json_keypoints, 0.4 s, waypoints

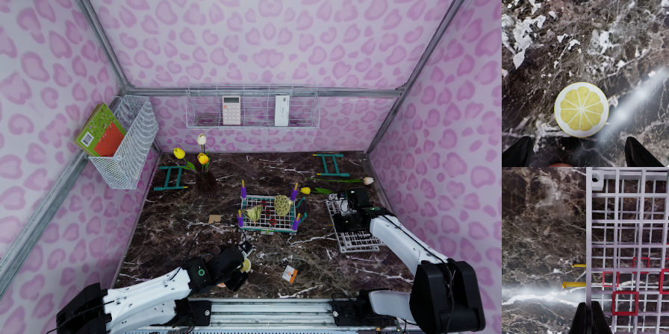R 286 -284 78, 35 2 -94, 7 -100 1, 4. L 136 118 47, 35 -35 -87, -71 -70 -1, 76. Camera -81 59 886, 63 1 -77, 0 -100 -1
{"right": {"points": [244.8, -286.3, 190.2, 285.5, -272.4, 77.6, 287.1, -295.9, 77.7]}, "left": {"points": [94.0, 160.0, 151.5, 102.3, 84.3, 47.2, 170.5, 151.4, 47.8]}}

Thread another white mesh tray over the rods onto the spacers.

{"right": {"points": [217.6, -271.7, 232.0, 270.2, -258.1, 124.5, 276.8, -276.7, 127.3]}, "left": {"points": [94.0, 160.0, 151.5, 102.2, 84.2, 47.2, 170.5, 151.5, 47.8]}}
